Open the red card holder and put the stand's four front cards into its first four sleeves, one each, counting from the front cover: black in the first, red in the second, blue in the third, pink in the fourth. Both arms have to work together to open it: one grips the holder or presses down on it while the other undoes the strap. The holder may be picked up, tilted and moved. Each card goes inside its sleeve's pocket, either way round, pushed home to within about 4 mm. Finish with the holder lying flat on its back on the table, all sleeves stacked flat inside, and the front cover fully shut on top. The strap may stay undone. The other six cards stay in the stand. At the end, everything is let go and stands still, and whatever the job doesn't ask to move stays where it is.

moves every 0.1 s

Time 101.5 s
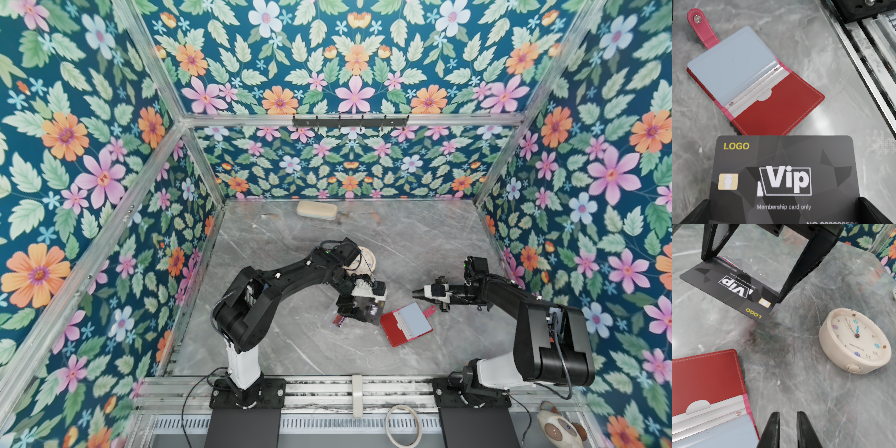C551 R560698338411542517506473596012 L527697330564571472470489405084

R514513489465510497500 L525493506507471504490
R513513488465510497500 L524495506507470504490
R512513488465510497500 L524494508507470504490
R511512487466511497500 L523493509508469503490
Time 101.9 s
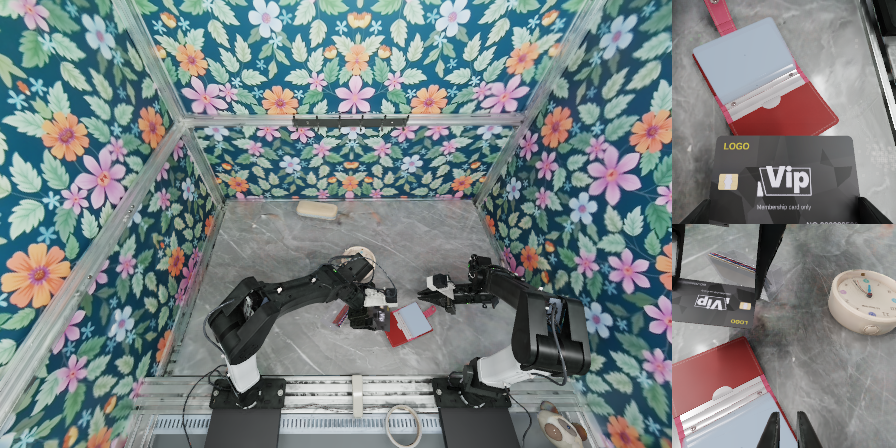C551 R564700338414549514515499599012 L534701327561578486493488401084

R511512486466511497500 L522494510508470502490
R511512486466511497500 L521494510508471501490
R510513486465511497500 L521496510508474500490
R510513485466511498500 L521498510508478499490
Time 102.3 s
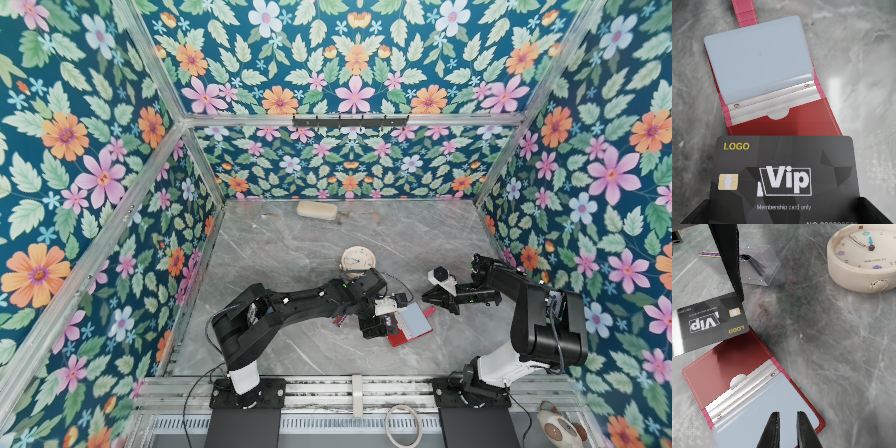C551 R568701338417555510526523594012 L539704325557582501514491401084

R509513483466511498495 L519504510508480499490
R510513483466511498495 L518510509507482499490
R509512483466510497500 L516515508506483500490
R509512483466510497500 L516515507506483499490
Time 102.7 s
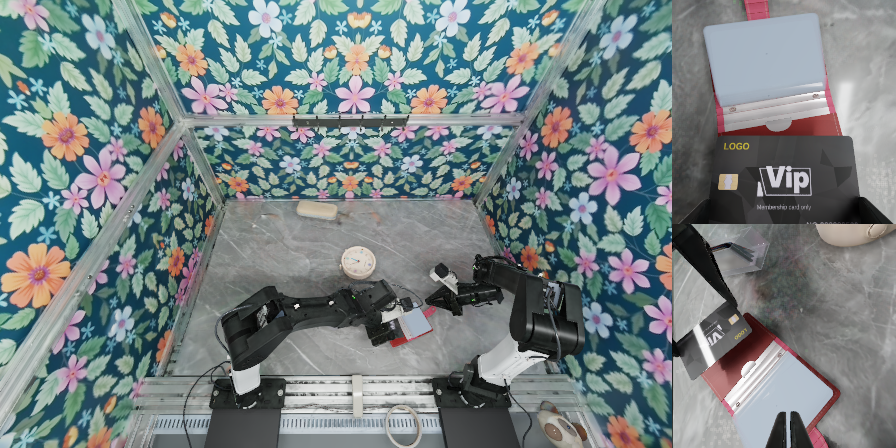C551 R571704337419559504537545581005 L542710324554584509527493404084

R509512482466510497500 L517513507507483499490
R509511481466510498500 L518512507507484498490
R506508482473508499500 L515505510507487497490
R505507482473508499500 L512498512507490496490
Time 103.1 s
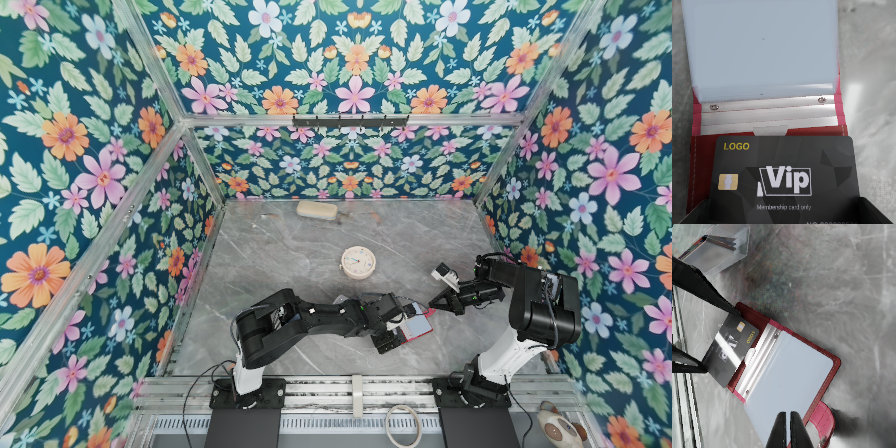C551 R573707336421561498545561565005 L545717322549586514536495407084

R505507482471508499500 L510491514507492495490
R506508482469509499500 L510489513507494495490
R506508482470508499500 L509490511506495496490
R505506481473507499500 L509491510506496496490
